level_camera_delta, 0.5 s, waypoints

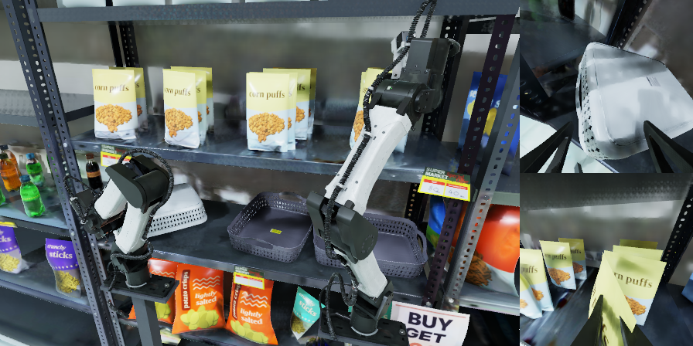R 293 113 762, -4 4 100, 100 0 4, 15. L -489 589 936, -4 47 88, 89 -38 25, 93. Camera 675, 0 40 91, 100 0 0

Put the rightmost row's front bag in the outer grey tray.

R463481486506478509485 L501501517500500501501
